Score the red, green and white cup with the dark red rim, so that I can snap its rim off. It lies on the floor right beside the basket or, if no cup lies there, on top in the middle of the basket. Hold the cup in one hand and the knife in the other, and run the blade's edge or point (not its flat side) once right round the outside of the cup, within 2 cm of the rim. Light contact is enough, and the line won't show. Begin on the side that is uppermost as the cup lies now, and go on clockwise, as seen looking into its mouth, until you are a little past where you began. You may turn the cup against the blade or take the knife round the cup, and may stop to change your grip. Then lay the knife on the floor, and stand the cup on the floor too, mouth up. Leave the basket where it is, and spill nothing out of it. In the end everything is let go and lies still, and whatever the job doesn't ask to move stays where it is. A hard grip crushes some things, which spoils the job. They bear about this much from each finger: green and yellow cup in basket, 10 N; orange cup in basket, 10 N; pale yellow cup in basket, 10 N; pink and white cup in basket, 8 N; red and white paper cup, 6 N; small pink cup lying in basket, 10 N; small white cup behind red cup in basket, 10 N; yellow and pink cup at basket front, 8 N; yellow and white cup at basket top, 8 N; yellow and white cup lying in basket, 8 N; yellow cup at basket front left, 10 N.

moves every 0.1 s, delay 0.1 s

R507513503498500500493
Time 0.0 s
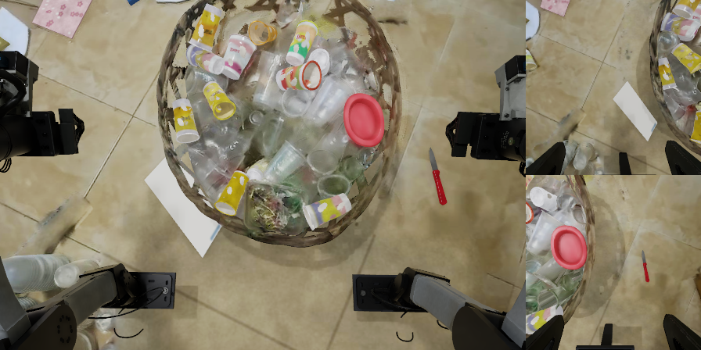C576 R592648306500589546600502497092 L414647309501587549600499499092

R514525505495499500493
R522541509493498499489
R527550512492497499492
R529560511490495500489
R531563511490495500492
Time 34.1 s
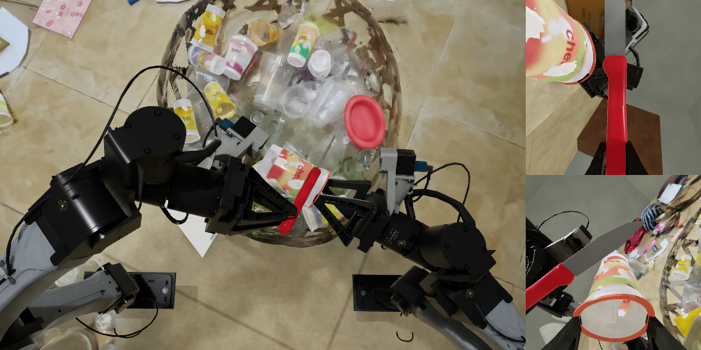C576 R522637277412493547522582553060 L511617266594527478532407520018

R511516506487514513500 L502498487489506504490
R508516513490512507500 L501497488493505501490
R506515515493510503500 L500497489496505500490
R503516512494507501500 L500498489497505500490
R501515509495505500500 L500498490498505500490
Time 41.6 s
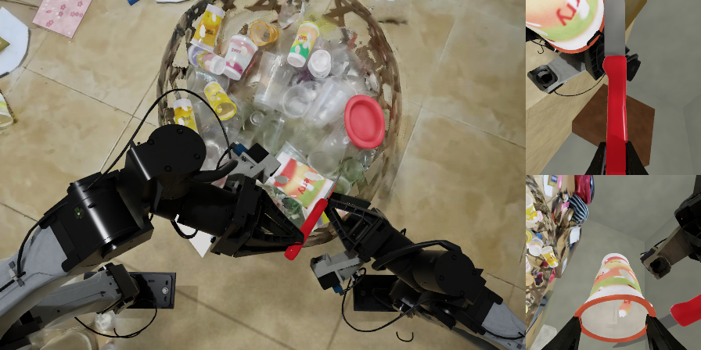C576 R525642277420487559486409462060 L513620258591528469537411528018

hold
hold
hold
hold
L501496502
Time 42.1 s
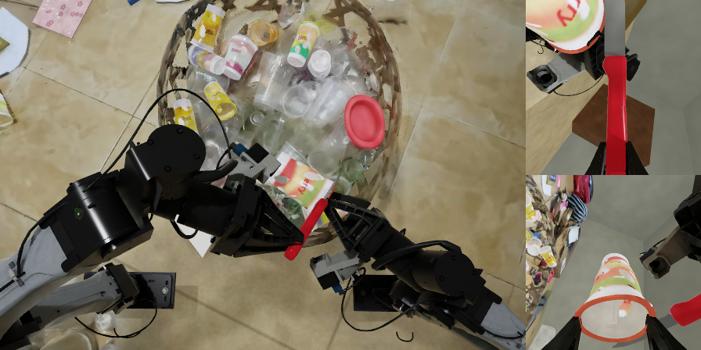C576 R525642276420486559487409461060 L513620258591528469537411528018

L503492503
R501499500492499505500 L502490504
R500502501484498510500 L503491505
R500502501470495520500 L503493505
R500502501459493528500 L503494504
R500502501448491537500 L503495502
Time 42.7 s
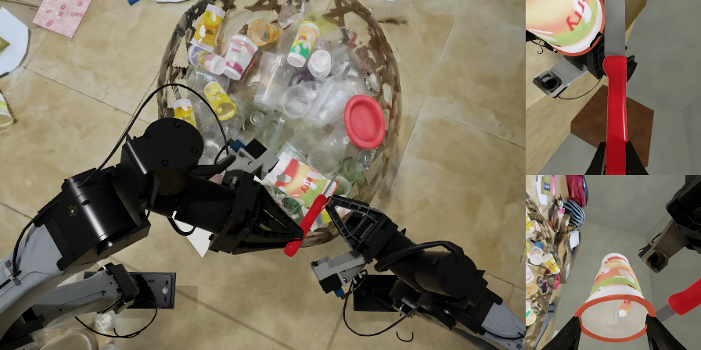C576 R525641276421485559499403474060 L513618259591528469537412529018

R500502501441490542500 L503495501
R500502501436489546500 L503496500
R500503501433488548500 L503497500
R500503501436489546500 L502499500
R499503501439489543500 L501500499
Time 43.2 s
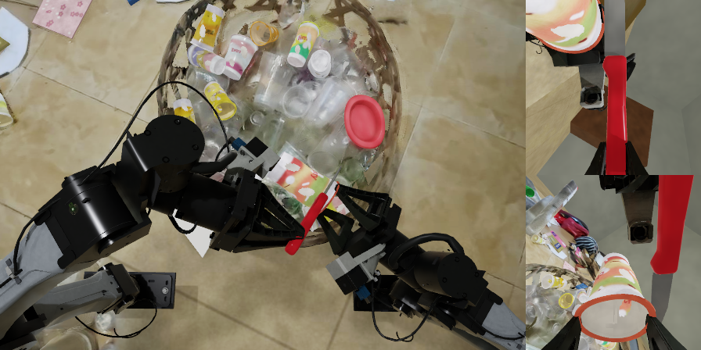C576 R525640276421485559546421541060 L513617259591528469537412529018

R499503502449491536500 L501501499
R499503502457493529500 L501502499
R499503502471495519500 L501502499
R499503502482497511500 L501502499
R499503502490499505500 L500502499
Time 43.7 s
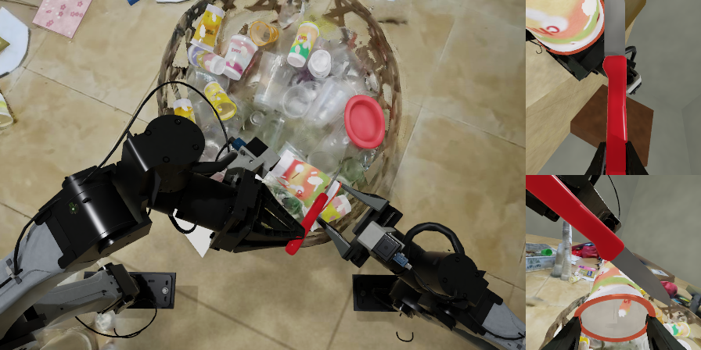C576 R526640276421485559561473575060 L513617259591528469537412529018

R499503502493499502500 L500502499
R499503501495500501500 L500503499
R499503501496500500500 L500503499
R499503501 L500502498
R499502501
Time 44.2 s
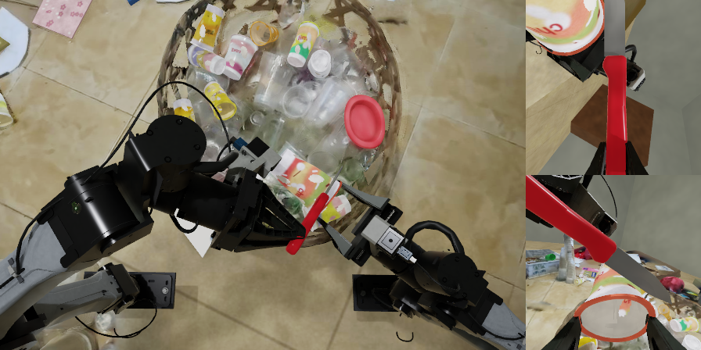C576 R526641276421485559561480577060 L514618259591528469537412529018

hold
L499499498
R501498501
R501497500
R500496500
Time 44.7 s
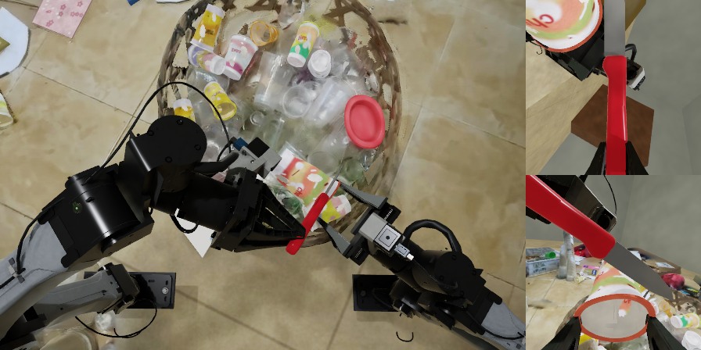C576 R525642277421487560561481577060 L514618259591528469537412529018

R500496499
R501496500
R501497499
R500498499
hold
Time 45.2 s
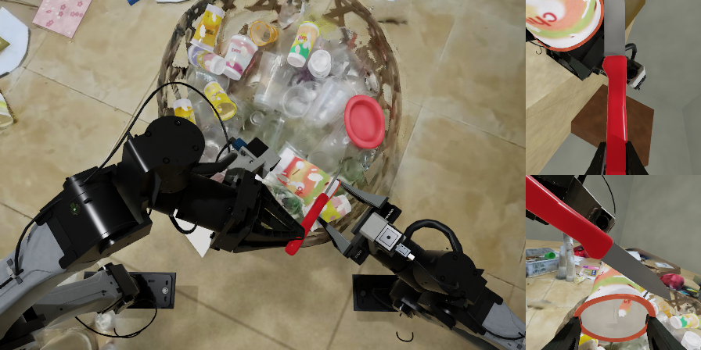C576 R525641277421487560561481577060 L513618259591528469537412529018

hold
L499503499
L497505497
L497505497
L498503498
L499502499
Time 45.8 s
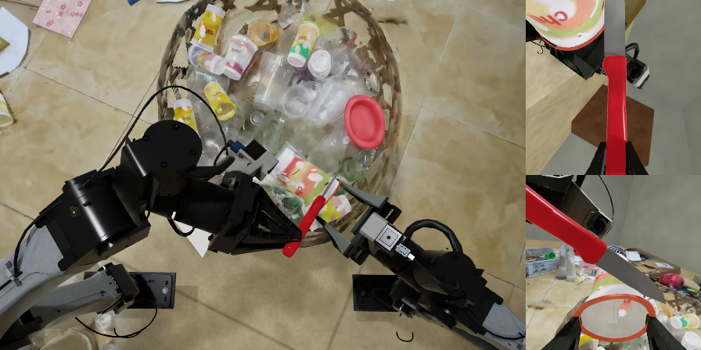C576 R525641277421487560561481577060 L512619258591528469536411528018

L501502500
R500500500506501497500 L501502501
R501500500511502493500 L501502501
R500500500520503486500 L500502501
R500500500527504480500 L500502501
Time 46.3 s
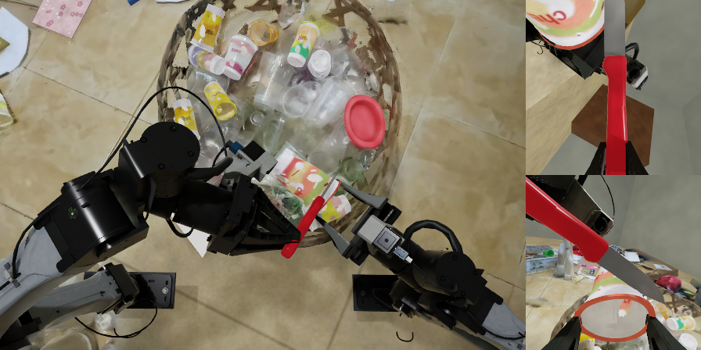C576 R525641277421487560561475575060 L512619258591527469536411528018

R500500500535506475500 L500502501
R500500500540507471500 L499502501
R500500500543507468500 L499502501
R500500500544507467500
R500499500545507467500
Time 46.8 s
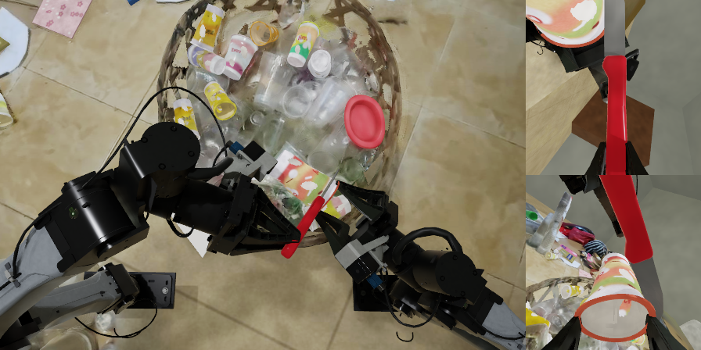C576 R525641277421487560550429550060 L512619258591527469536411528018

R500499500546507467500 L499501501
R500499500546508466500
R500499500546507466500 L499501500
R500499500544507468500
R500499500541507470500
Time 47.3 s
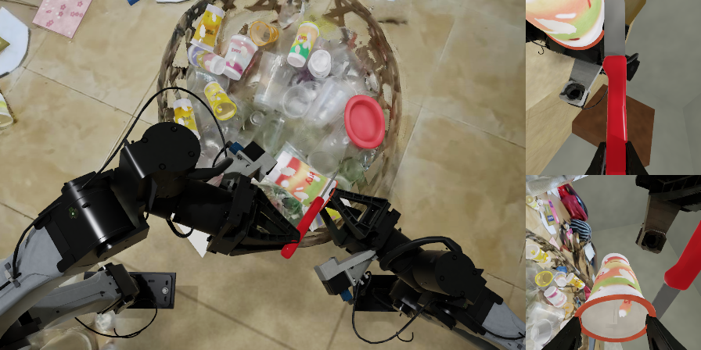C576 R525642277421487560516401499060 L512619258591528469537411528018

R500498500534505476500
R501498500528504480500
R501498500519503487500
R500498499512501493500
R500498499506501497500
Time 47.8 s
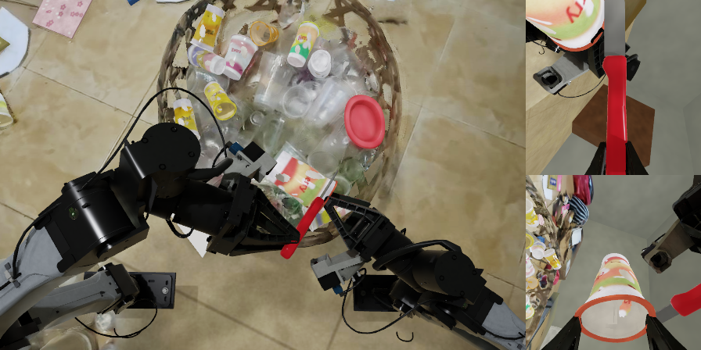C576 R525642277421487560488407465060 L512620258591528469537411528018

R501498500504500499500
R501498500
R501498500
hold
hold
